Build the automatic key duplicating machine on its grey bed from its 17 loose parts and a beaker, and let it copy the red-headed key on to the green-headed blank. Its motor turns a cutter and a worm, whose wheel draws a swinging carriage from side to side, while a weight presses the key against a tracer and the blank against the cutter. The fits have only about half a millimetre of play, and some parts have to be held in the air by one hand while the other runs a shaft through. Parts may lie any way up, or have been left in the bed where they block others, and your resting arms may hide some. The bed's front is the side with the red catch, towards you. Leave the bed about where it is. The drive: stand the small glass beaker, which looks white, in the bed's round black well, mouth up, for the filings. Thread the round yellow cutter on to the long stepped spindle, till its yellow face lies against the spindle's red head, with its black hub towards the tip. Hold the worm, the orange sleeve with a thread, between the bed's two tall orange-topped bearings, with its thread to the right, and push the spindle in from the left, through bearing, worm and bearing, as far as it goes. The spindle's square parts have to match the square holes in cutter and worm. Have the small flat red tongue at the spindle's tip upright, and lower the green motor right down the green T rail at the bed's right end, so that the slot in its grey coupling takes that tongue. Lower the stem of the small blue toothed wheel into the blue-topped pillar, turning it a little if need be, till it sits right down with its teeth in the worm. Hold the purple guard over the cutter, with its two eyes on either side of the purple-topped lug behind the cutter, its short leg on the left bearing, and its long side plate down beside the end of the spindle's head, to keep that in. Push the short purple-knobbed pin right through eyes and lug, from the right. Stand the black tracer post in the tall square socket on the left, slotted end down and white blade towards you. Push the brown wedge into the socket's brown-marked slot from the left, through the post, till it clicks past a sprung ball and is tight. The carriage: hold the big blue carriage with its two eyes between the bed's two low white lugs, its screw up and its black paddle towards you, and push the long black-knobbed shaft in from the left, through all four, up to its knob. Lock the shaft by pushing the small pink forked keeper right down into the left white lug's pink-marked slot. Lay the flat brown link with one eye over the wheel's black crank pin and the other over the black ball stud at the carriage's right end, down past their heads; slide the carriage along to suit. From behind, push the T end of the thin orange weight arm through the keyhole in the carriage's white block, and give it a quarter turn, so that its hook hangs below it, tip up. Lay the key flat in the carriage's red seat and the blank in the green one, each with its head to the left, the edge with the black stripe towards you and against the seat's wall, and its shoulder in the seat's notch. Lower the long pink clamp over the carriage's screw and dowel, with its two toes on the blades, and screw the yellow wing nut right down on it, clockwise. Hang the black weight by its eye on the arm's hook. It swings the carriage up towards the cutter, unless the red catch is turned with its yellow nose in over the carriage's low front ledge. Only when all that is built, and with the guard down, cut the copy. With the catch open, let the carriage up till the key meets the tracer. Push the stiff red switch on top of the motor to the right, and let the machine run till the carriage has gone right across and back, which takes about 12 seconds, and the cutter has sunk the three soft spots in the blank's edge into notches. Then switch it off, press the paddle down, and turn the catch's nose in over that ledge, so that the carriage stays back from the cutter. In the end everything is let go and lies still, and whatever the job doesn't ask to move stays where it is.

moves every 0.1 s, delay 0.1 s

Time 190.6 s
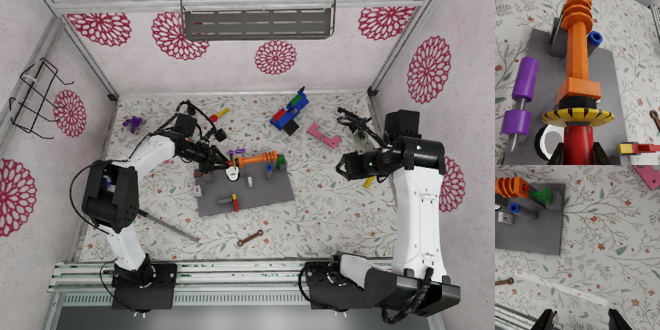C564 R566662326473590535595518527038 L481699346582556493518463409021

R496496494499501504500
R496496494499501504500
R497496495499501503500
R497496496
R498497498
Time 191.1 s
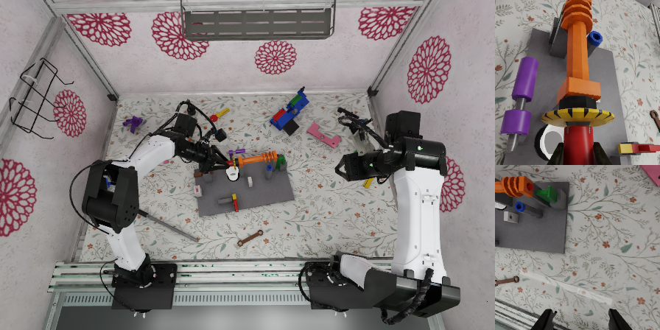C564 R565662325470589534594521526038 L481699346582556493518463409021

R499498499
hold
hold
L500500502504500501490
L500500504508500501490
L500500504510499502490
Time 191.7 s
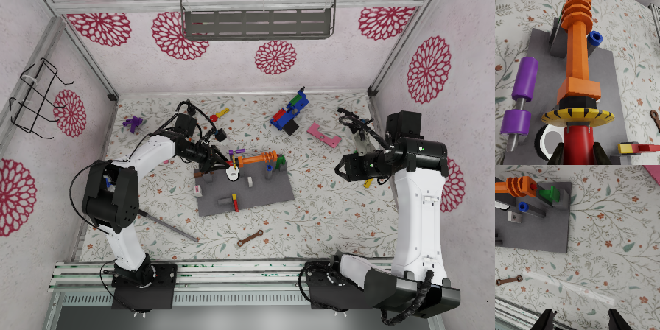C564 R564661325470589534594522526038 L481698346582556493518463409021

L499500504513499502490
L499500505514499502490
L500500506513499502490
L500500506513499502490
L500500506513499502490
